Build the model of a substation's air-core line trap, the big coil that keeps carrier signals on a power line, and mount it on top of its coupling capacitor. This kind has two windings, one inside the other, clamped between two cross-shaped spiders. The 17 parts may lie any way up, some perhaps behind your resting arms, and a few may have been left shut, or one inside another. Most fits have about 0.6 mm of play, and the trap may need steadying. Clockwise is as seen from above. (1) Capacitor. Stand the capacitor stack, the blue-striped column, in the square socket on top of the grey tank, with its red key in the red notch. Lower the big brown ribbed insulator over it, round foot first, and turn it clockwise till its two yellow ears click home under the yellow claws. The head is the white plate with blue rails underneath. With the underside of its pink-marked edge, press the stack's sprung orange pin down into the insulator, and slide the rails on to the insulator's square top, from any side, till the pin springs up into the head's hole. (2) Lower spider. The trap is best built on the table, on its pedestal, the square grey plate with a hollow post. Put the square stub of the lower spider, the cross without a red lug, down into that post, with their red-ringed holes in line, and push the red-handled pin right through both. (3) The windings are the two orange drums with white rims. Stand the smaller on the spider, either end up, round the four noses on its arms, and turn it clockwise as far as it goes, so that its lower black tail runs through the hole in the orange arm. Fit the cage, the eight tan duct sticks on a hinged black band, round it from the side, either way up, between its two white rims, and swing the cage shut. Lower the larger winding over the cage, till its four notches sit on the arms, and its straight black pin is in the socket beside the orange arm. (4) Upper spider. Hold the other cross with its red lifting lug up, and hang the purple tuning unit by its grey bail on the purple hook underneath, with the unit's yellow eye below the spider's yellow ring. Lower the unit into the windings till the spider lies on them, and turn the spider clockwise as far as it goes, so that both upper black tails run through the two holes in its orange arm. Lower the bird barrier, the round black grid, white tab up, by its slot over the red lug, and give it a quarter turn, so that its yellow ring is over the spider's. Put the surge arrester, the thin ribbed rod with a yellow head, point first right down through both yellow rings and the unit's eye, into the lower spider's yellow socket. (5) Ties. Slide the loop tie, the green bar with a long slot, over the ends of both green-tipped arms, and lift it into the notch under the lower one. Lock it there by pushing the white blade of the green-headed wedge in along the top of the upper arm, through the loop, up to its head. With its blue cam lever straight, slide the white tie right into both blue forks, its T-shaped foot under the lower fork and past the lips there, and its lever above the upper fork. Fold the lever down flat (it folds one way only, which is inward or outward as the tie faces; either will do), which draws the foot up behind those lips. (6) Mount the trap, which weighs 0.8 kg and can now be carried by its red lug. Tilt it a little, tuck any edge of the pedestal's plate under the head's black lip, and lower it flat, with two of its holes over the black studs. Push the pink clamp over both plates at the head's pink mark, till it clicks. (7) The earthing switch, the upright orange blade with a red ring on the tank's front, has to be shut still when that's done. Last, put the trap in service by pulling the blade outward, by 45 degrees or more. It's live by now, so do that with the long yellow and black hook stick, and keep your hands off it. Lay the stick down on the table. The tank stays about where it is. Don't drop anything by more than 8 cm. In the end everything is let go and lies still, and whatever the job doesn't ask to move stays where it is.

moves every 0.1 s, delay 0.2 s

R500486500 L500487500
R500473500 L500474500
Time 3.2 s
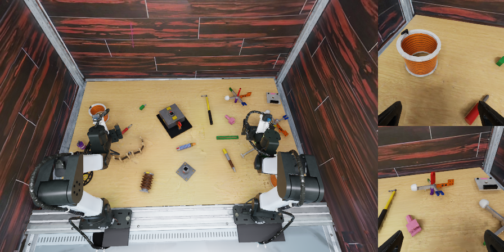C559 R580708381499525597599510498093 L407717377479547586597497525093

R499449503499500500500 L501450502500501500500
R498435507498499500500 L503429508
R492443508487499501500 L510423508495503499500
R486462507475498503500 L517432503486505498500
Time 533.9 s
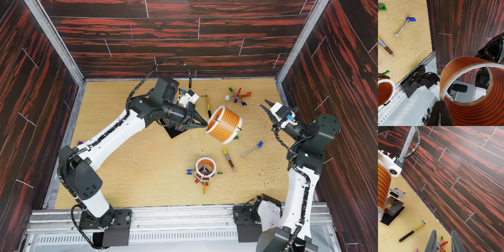C559 R565642357436502577566449556016 L520661346589543488543410494004

R511528507475513512500 L498521497522504520497
R509529506474513512500 L496521496522505520497
R509531504473513511500 L494521496521506521497
R508531503474514511500 L493520497521507521497
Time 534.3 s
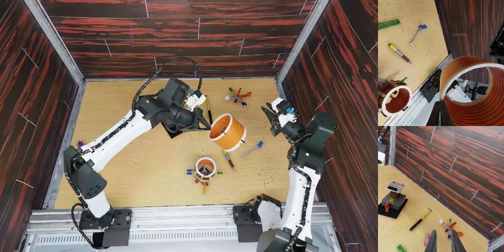C559 R569649359447514583577467555016 L522664344582558495554421472004

R508532500474514510500 L491520497521508522497
R507533498474514509500 L488520496521508522497
R507532496474514508500 L487519496520509522497
R507532494474514507500 L485518496519510523497
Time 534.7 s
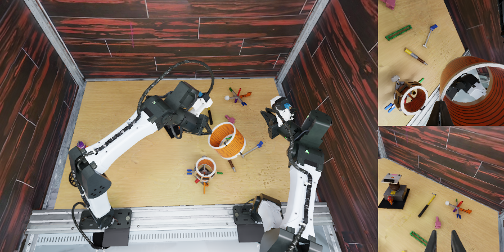C559 R571659360456531584586486550016 L523667342571570501562438451004

R507531491474515506500 L485516497519510523497
R506531489475515505500 L483517497518511523497
R506530487475515503500 L481517496517512524497
R507528485475515502500 L480516496517512525497
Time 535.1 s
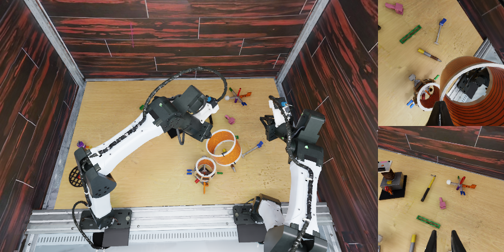C559 R574670359466550579592502539016 L522669339559580507563459434004

R508525483475515501500 L479516496516512525497
R509525481475516500500 L477516496514512526497
R508522478476516498500 L476517498511511526497
R509520476476516497500 L477517499508509525497
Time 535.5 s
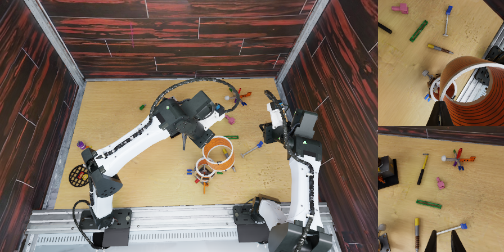C559 R576678356476568569596509525016 L520671336546588512557481420004

R510515475477515495500 L478523499505506522497
R511511476478515494500 L479526499503503518497
R508507481483511496500 L481522500502500514497
R506502482486510496500 L484522500501499511497
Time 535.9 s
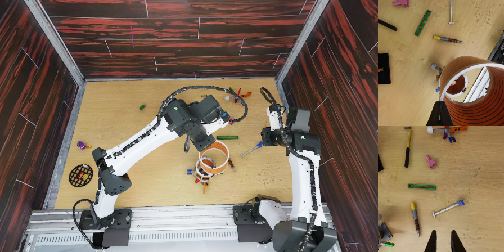C559 R578684350488583555599507510016 L519674336533593514550495413004

R505498484488509497500 L487517501502499508497
R504495486490507497500 L489516501502499506497
R503496489492506498500 L490508502503498505497
R501496491494504499500 L490500502504498503497
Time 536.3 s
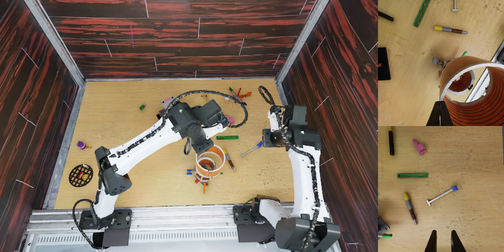C559 R580685346497590544600502501016 L517681335526596512549497413004

R499494492495503500500 L490495502504498502497
R499491494496502500500 L489496501503498503497
R499490495496502501500 L488496500503498503497
R498494495497502501500 L487496500503498504497
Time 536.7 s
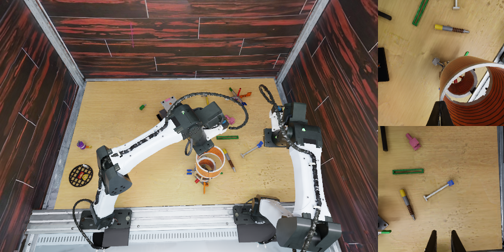C559 R582683344501591540600500498016 L517683336526596512549498413004

R497497495497502501500 L487496499503498504497
R497499496497501501500 L487496499503498504497
R497499497 L487496499503498504497
R498498498 L487496500503498504497
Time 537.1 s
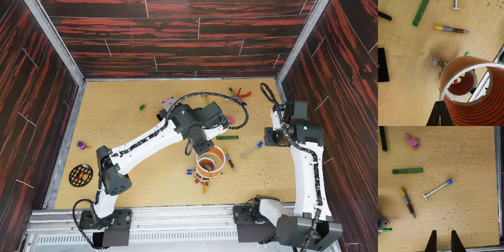C559 R582681344502592539600499497016 L517683336526596512549498413004

R498498498 L487496500503498504497
R498498498 L488496499502498503497
R497498498 L488496498502498503497
R498498499 L488496498501498503497
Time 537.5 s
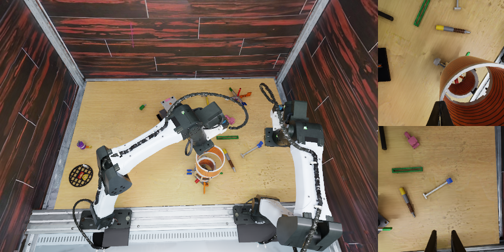C559 R582682343502592538600499497016 L517682336526596513549499413004

R498498499 L489497498501498503497
R498498499 L490497499501498503497
R498498499 L490497498501498503497
R498498499 L490497498501498503497
R498499499 L489497499501498503497
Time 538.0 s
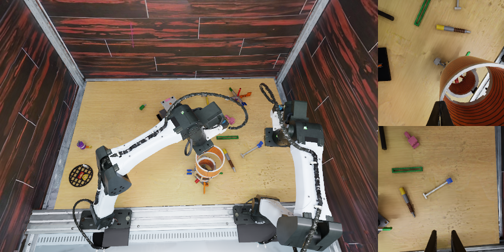C559 R582682343502592538600499497016 L517682336525596513549499413004

R498499498 L489497499501498503497
R498500498 L489497498501498503497
R498500499 L490497499501498503497
R498499500 L489497499501498503497
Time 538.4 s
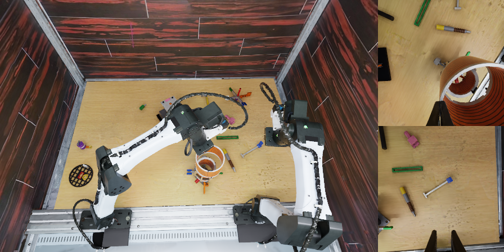C559 R582681343502593538600499496016 L517682336525596513549499413004

R498499500 L489497499501498503497
L489497499501498503497
L489497499501498503497
L490497499501498503497
L490498498501498503497
L492499498
L494500498
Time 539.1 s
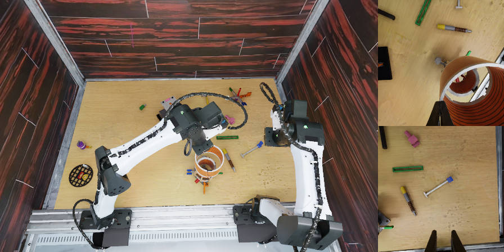C559 R581681343502593537600499496016 L516682336525596514549500413004

L495501499
L495501498
L496501499
L495503499
L495505499
L496507498
L498507499
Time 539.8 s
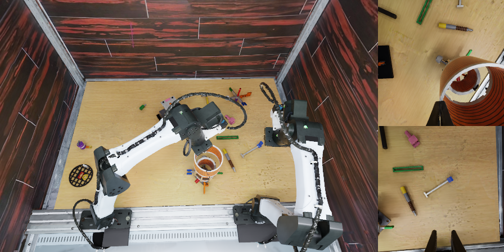C559 R581681343502593537600499496016 L515682336524596514549501413004

L500506501
L501505501
L502504502
L502504502
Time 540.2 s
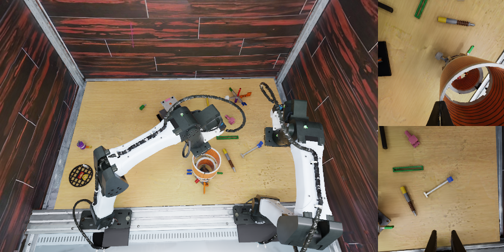C559 R581681343502593537600499496016 L514685335522597513549501413004

L501504501
L501504501
L501504501
L501504502
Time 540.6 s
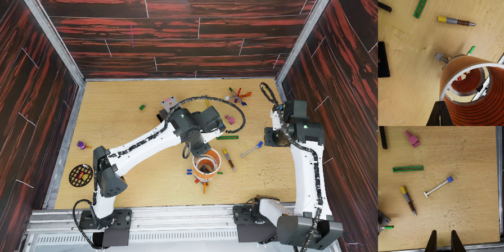C559 R581681343502593537600499496016 L514687335522597513549501413004

L501506502
L501507502
L501508502
L501509501
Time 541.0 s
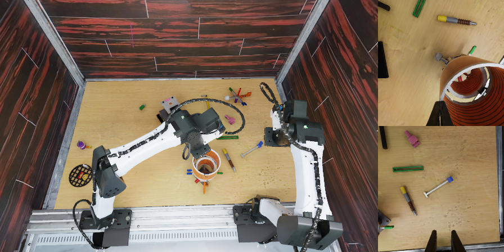C559 R581681343502593537600499496016 L514689335522597513549501413004

L500513501
L499517501
L499520501
L500518501
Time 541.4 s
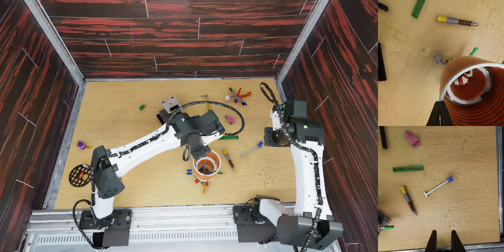C559 R581681343502593537600499496016 L515692335523596514549501413004

L500514501
L499510501
L499509501
L499508501
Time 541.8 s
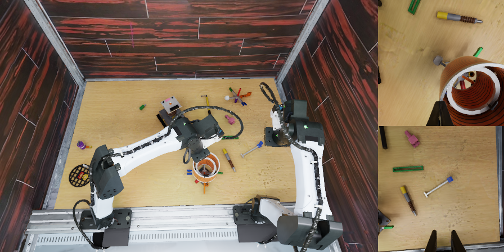C559 R581681343502593537600499496016 L515698335523596514549501413004

L499506501
L499507501
L499507501
L499505501
